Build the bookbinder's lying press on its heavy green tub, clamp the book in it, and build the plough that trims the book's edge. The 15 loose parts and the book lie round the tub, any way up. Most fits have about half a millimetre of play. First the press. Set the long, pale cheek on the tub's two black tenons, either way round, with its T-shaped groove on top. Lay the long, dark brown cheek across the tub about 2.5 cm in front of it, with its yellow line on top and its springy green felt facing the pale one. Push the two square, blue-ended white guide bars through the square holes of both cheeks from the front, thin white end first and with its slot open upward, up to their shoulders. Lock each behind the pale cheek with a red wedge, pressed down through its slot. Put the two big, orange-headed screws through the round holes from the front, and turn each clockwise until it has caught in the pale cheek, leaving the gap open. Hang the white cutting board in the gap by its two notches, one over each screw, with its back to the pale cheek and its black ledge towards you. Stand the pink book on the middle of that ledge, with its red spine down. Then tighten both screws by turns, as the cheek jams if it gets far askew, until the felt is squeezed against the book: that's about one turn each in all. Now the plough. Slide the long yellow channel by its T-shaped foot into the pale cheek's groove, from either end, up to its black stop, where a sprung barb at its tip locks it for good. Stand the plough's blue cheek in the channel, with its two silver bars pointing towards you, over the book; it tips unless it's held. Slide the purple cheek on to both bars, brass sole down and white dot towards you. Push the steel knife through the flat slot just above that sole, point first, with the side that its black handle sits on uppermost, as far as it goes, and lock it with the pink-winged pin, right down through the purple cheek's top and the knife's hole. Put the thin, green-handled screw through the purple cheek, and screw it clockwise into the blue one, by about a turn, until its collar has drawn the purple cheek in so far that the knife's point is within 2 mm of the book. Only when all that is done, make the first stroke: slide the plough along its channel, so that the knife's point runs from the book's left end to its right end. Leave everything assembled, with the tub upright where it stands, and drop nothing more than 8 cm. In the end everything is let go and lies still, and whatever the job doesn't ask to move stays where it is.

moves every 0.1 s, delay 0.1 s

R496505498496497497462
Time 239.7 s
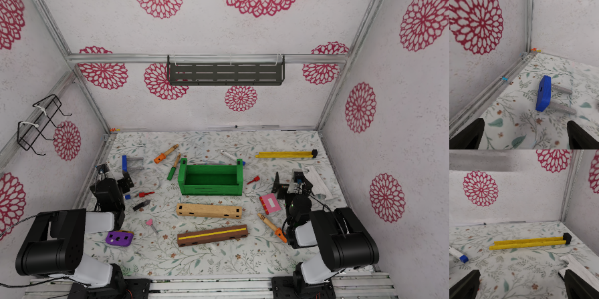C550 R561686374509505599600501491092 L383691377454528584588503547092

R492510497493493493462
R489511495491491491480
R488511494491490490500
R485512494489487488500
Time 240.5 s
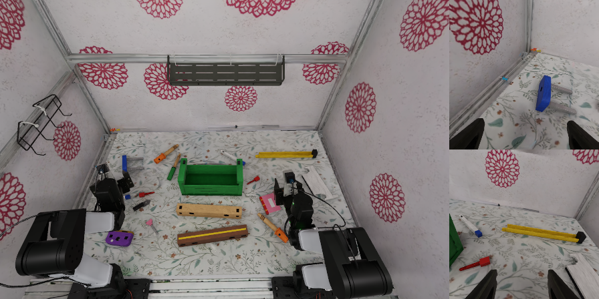C550 R554690371492520598598485511056 L383691377454528584588503547092

R469520487485478486500
R469517486486477487500
R469516485487476488500
R470516483487476490500
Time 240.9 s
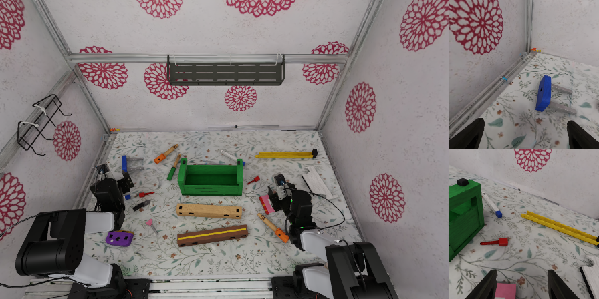C550 R547695367477534591592476532056 L383691377454528584588503547092

R469514481487475490500
R468510480488475492500
R467507479489474493500
R467510477488474494500
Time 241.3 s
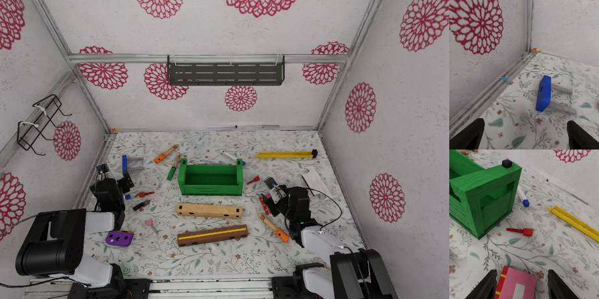C550 R539699363461548579580474555056 L383691377454528584588503547092

R467512476487473495500
R467508476487473496500
R467506476488473497500
R466502476489473498500
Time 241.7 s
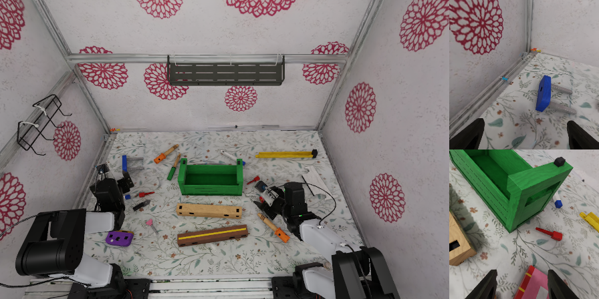C550 R530701357447558562563478575056 L383691377454528584588503547092

R466500475489473499500
R466499476489473501500
R465498477489473502500
R463498479489473503500
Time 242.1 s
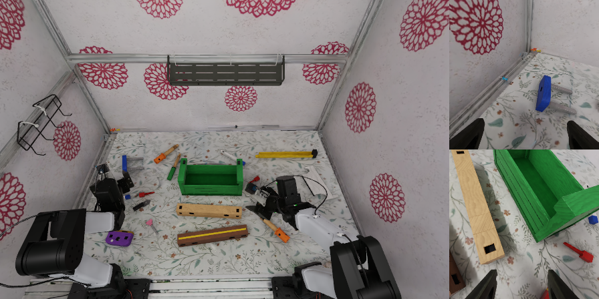C550 R520701353435564542542485589056 L383691377454528584588503547092

R460497481489473504500
R462498486491477504500
R467499490493481504500
R473500492494485504500
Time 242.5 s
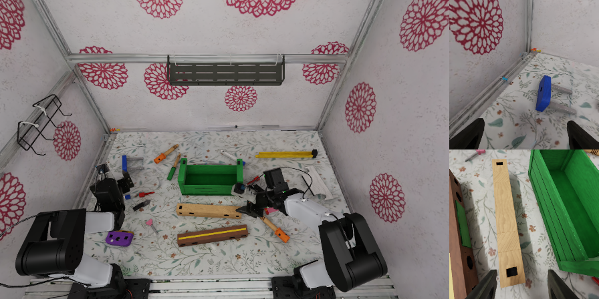C550 R509701350427565520521494598056 L383691377454528584588503547092

R479499494495489504500
R482500495496492503500
R485502494497493502500
R487503494497494502500
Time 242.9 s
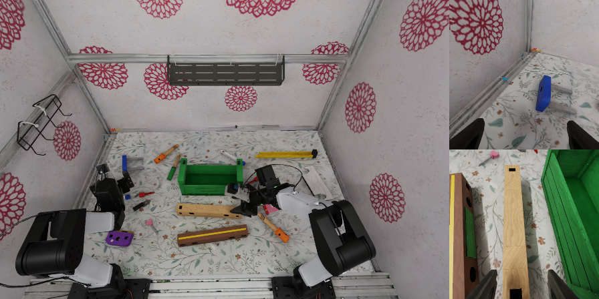C550 R503702349425565511512498599056 L383691377454528584588503547092

R488502496497495502500
R488501497498496502500
R488500498499496502500
R489500498499496502500
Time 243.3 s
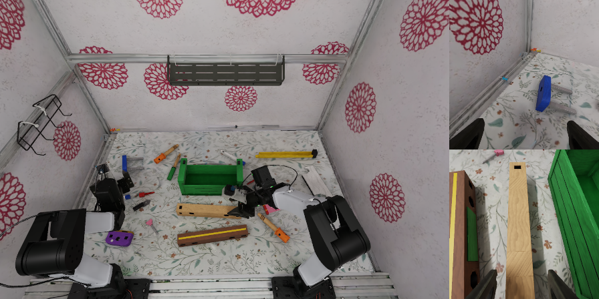C550 R501705348425566507509500600056 L383691377454528584588503547092

R491499499498497502500
R493497499498498502500
R494496499499498502500
R495496499499498502500
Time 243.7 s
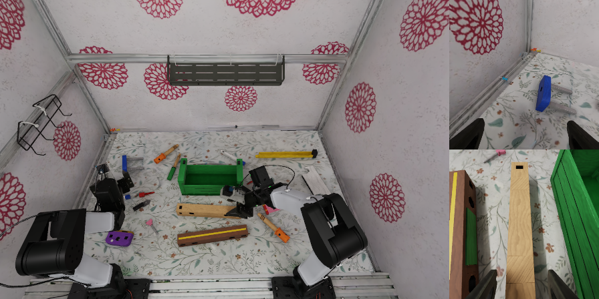C550 R500706348425566506507500600056 L383691377454528584588503547092

R495496499499498502500
R495496498498498502500
R496497498498498502500
R498499497
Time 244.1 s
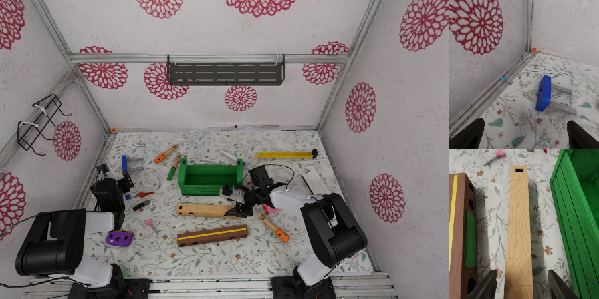C550 R499705349424565506507499600056 L383691377454528584588503547092

R499501497
R500501497
hold
hold
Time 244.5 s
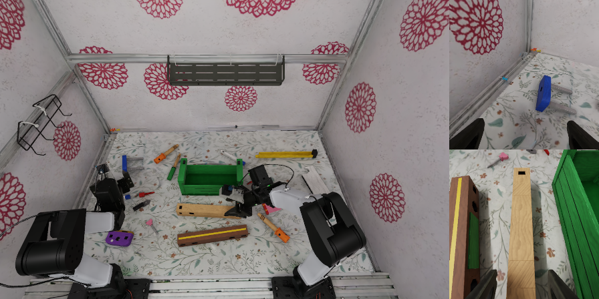C550 R499705348423564504506501600056 L383691377454528584588503547092

hold
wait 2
R493512500500502498506
R487522500500503497506
R487525500500504496500
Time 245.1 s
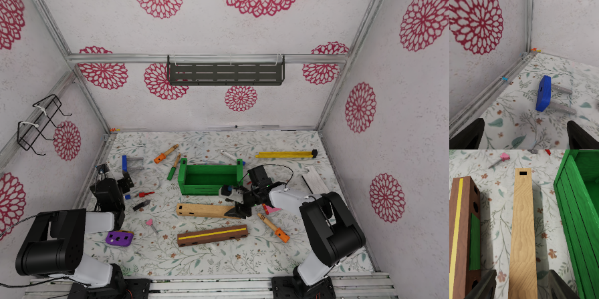C550 R497705347423564503505502600058 L383691377454528584588503547092

R489525502501505496500
R491520506502505497500
R493515507502504498500
R493513507502504499500
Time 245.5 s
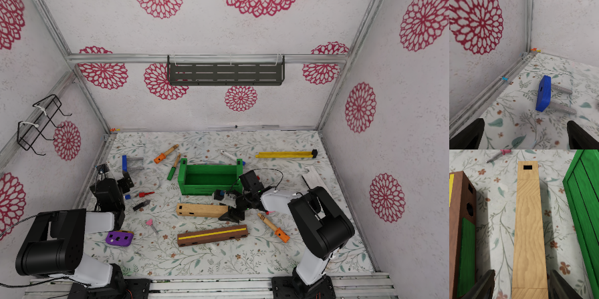C550 R492712346425566502505503600060 L383691377454528584588503547092

R493510508503504499500
R493508508503503499500
R494507508503503499500
R494505509503503499500
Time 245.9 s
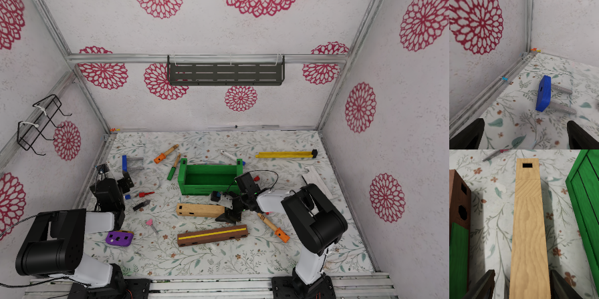C550 R489714347425566502505503600060 L383691377454528584588503547092

R494503510503503500500
R494501508503502501500
R494500506502501502500
R496500505
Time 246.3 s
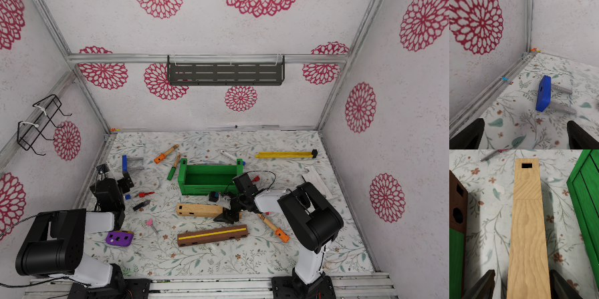C550 R487715347424565502505502600060 L383691377454528584588503547092

R497499504
R498500503
R498500503
R499500503
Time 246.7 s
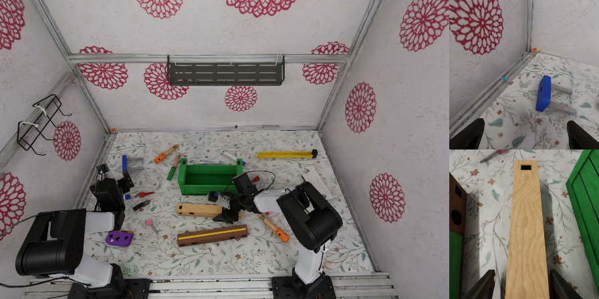C550 R486715347424565503505502600060 L383691377454528584588503547092

R499500503
R500500503
R500500502
hold
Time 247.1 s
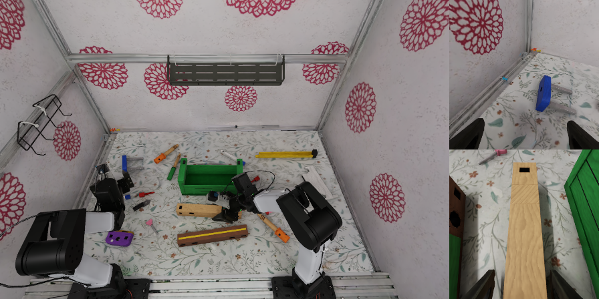C550 R486715348423564503505501600060 L383691377454528584588503547092

hold
hold
hold
R501502500500501499460
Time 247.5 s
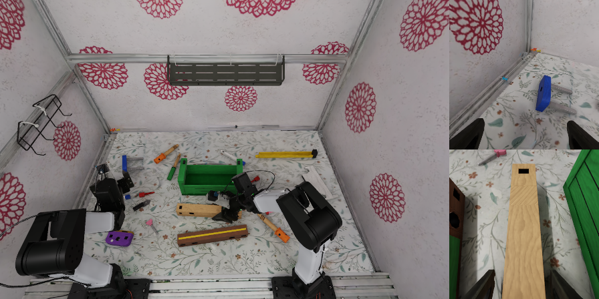C550 R486715348423564504505501600060 L383691377454528584588503547092

R501501500500501499460
R501502500499500499460
R502503498499500499467
R502503498499500499467
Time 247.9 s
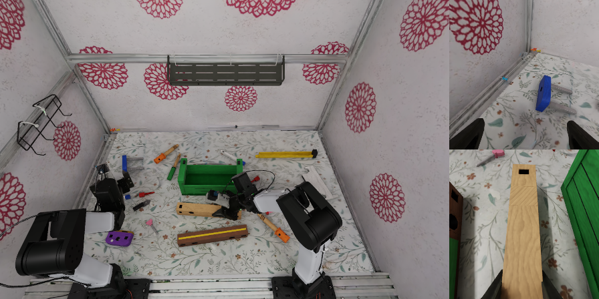C550 R486715349423564505506500600034 L383691377454528584588503547092

R502503498499500499467
R502503498
R502503498
R502503498
R502503498
R502503498
R502502498
R501502498
R502503498
R502502498
R501502498
R501502498
R501502498
R501502498
R501502498
R501502498 L507492504502505502461
R501502498 L513485508504510504462
R501502498 L517479510506514506480
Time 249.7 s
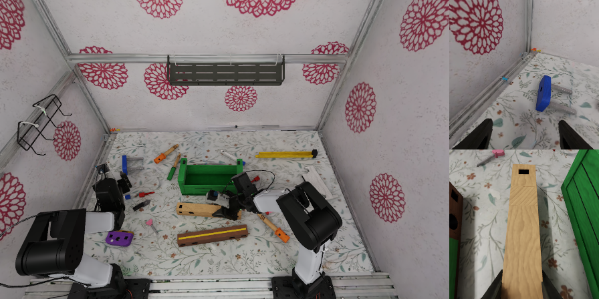C550 R486715349423564505506500600034 L383691377455528585589503546064

R501502498 L519473512508516507500
R502502498 L525466512510519509500
R501502498 L529462513512521510500
R501502498 L534460511513523512500
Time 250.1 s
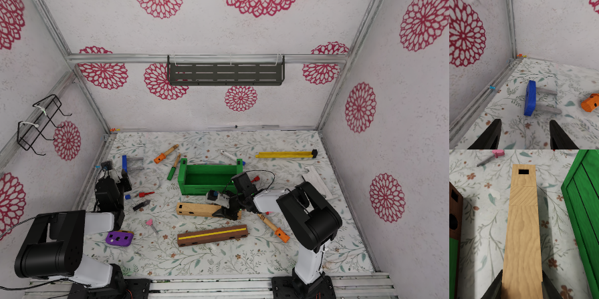C550 R486715349423564505506500600034 L389687380467523592594506533054

R501502498 L536459509513525513500
R504492496498499499490 L538458506514525515500
R506483493497499498490 L539456504515525516500
R506475494496499500490 L539456501516524516500
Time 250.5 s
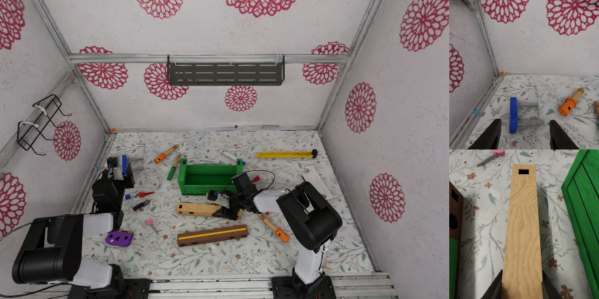C550 R486715348424564504506501600034 L397678383486512598598514512054

R504467497496498502490 L539456499517524517500
R503454504497498505490 L539456496518523518500
R502441508499498507490 L540456493518523518500
R502429511501498509490 L536459491518520517500
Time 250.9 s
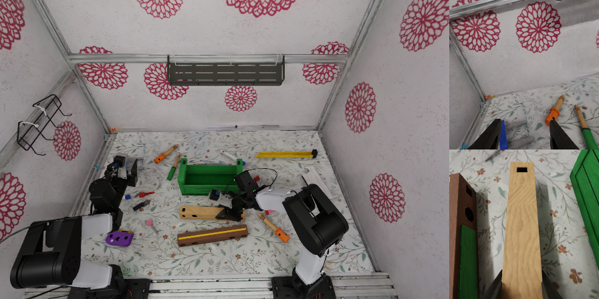C550 R490712345428569498507511599034 L407670383507500600596528493054

R499421511503498512490 L532462491517518515500
R499420510503497513490 L528465491516515514500
R497434506503497512490 L522472492513512511500
R499436504503497511490 L521471491513511510500
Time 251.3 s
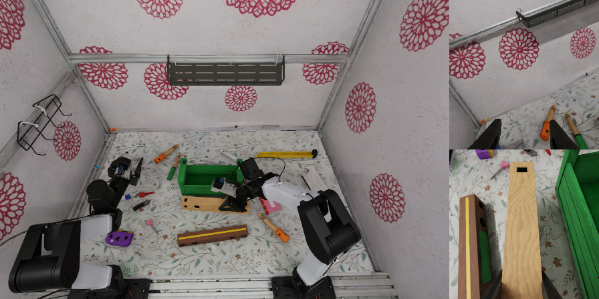C550 R493698348426568497510515598034 L415663381524491597590541482054

R501434503502497511490 L521471490514511510500
R503425505503498512490 L522471489514511511500
R500430506505498513490 L519474491513510510500
R501430503505498513490 L519474489513510510500
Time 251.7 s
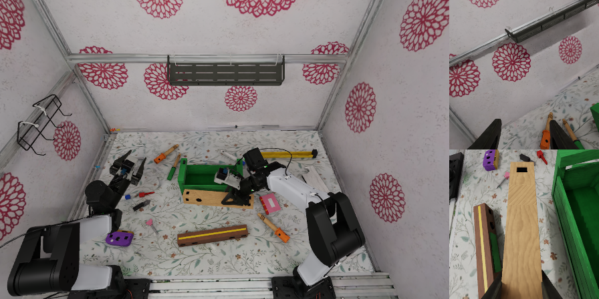C550 R496688350426567495512520597034 L420659379534487593584550477054

R502430501503498513490 L519474488514510511500
R504425502503499514490 L521472487515510511500
R502431502505498514490 L517475489513509509500
R503432501502499514490 L518475487514509510500
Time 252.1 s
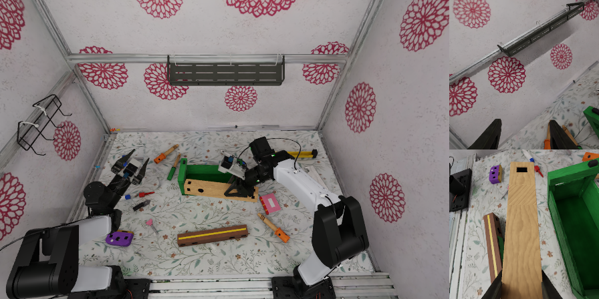C550 R499676351423564495514524596034 L424656376543483589577559474054

R504430501499500514490 L519475486515510511500
R504428504498501515490 L520474484516510512500
R503429505496502516490 L521475483516510512500
R502434504492503516490 L521475483517510512500
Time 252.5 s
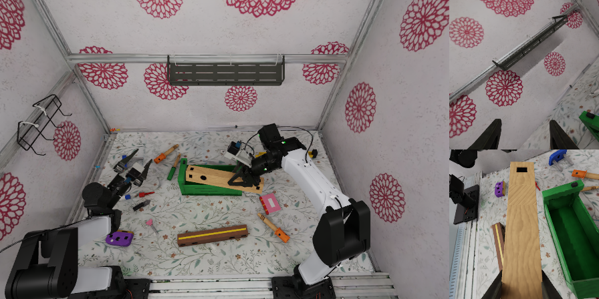C550 R502661354419559496516528595034 L429653373552479583569568474054

R502434504490504516490 L520476482517510512500
R500444501493503515490 L515480487514508509500
R495443502490503517490 L518479483516509511500
R491442504487503518490 L521478479518511513500
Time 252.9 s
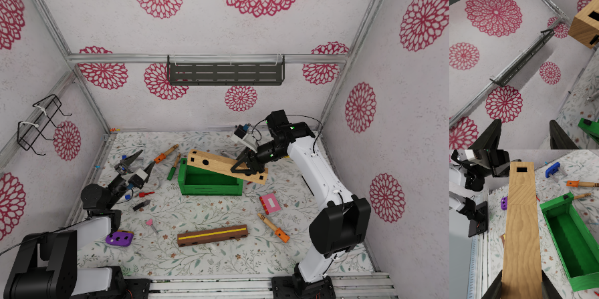C550 R504650357415553496520539590034 L434649369562476575559577476054

R483443506484503519490 L524477474521512516500
R477447502482502518490 L525477471523513517500
R473454496480501517490 L525479470524513517500
R471457496481500516490 L524482470524513517500
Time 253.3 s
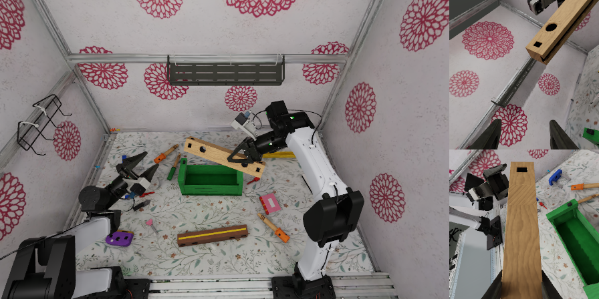C550 R501641361411545492522557579034 L440645362573474563545588483054

R469461491480499515490 L523484471524512516500
R469462490480499514490 L523485470524512516500
R469467486479498512490 L522485471525511515500
R468472483478498511490 L521485472525510514500
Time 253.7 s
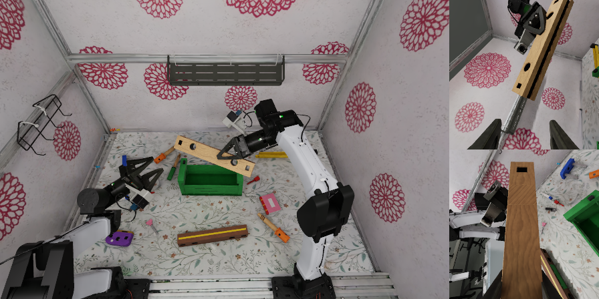C550 R492639359409538484521577560034 L447642354584475548530595498054

R470472480479497510490 L519487477522508512500
R474472479480497509490 L516489481518506509500
R481468481486497509490 L512491487514504507500
R486466483490496510490 L509494493510502504500
